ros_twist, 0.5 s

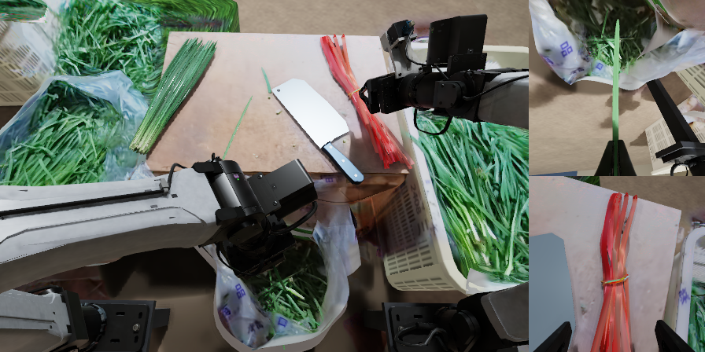R 456 -232 91, 65 22 -72, 33 -94 1, 76. L 105 -4 42, -23 -26 -94, 46 -88 13, 5. Camera 40 11 561, 41 0 -91, 1 -100 0

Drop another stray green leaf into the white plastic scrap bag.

right_twist: {linear: {x: 0.013, y: 0.010, z: -0.021}, angular: {x: 0.00, y: 0.02, z: 0.00}}
right_gripper: {position: 0.076}
left_twist: {linear: {x: 0.000, y: 0.000, z: -0.036}, angular: {x: -0.01, y: 0.03, z: 0.02}}
left_gripper: {position: 0.003}
